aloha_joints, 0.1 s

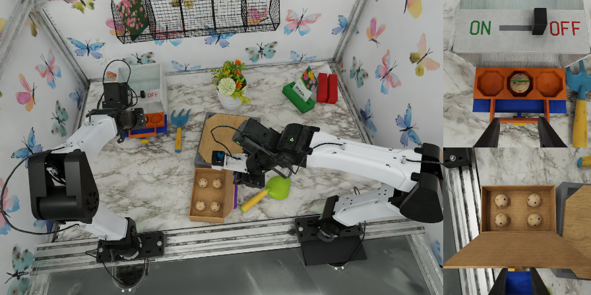R joints 59 74 61 -52 -10 -18, 125 -34 180, 8 47 -88, 98 -18 -1, 24. L joints -5 90 60 -24 -3 -5, 399 288 137, 60 2 -80, 4 -100 0, 41. Camera -170 22 860, 51 -3 -86, -9 -100 -3
[-0.079, 1.567, 1.046, -0.422, -0.061, -0.096, 0.44, 1.034, 1.285, 1.069, -0.906, -0.169, -0.315, 0.25]

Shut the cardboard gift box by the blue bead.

[-0.079, 1.566, 1.046, -0.422, -0.061, -0.096, 0.43, 1.045, 1.311, 1.098, -0.911, -0.156, -0.299, 0.22]
